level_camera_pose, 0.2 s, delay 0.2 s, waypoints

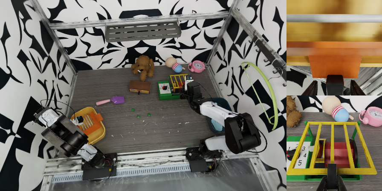R 254 790 579, -6 54 84, 100 -1 8, 12. L -462 859 306, 0 100 -1, 58 0 -82, 44. Camera 940, -2 83 56, 100 2 0
R564698395494554584600499508012 L385715327500600499558500418044

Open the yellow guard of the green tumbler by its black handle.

R563686398494555583600500508010 L385715327500600500559500419043
